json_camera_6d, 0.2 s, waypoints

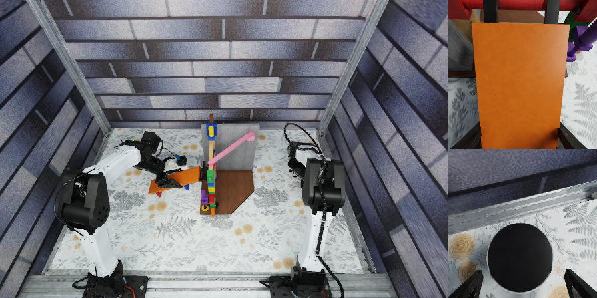R 403 160 943, 69 59 42, -26 74 -61, 90. L -176 121 901, 65 49 58, -1 77 -64, 66. Camera 875, 0 -64 -77
{"right": {"position": [0.403, 0.160, 0.943], "rotation": [0.674, -0.314, -0.669, -0.263, 0.744, -0.614], "gripper": 0.090}, "left": {"position": [-0.176, 0.121, 0.901], "rotation": [0.756, -0.416, -0.506, -0.006, 0.768, -0.641], "gripper": 0.066}}

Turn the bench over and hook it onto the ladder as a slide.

{"right": {"position": [0.402, 0.160, 0.942], "rotation": [0.675, -0.319, -0.666, -0.259, 0.742, -0.618], "gripper": 0.090}, "left": {"position": [-0.168, 0.117, 0.902], "rotation": [0.755, -0.408, -0.513, -0.001, 0.781, -0.624], "gripper": 0.026}}
